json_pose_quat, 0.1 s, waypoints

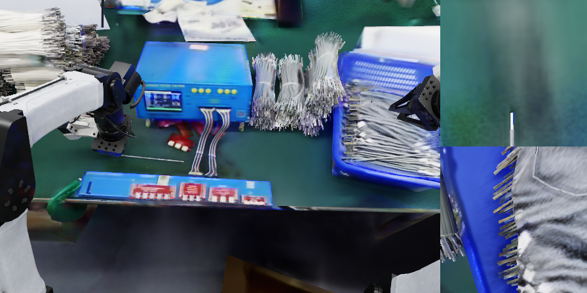R 380 -404 183, 44 30 -85, -43 -75 -50, 28. L 372 231 31, 1 17 -99, 99 -12 -1, 20. Camera 0 1 698, 50 -4 -87, -2 -100 3
{"right": {"position": [0.380, -0.404, 0.183], "rotation": [0.217, -0.920, 0.276, -0.174], "gripper": 0.028}, "left": {"position": [0.372, 0.231, 0.031], "rotation": [0.061, -0.746, -0.661, -0.060], "gripper": 0.020}}

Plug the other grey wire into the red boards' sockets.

{"right": {"position": [0.383, -0.381, 0.192], "rotation": [0.198, -0.901, 0.315, -0.224], "gripper": 0.029}, "left": {"position": [0.371, 0.231, 0.018], "rotation": [0.058, -0.750, -0.656, -0.059]}}
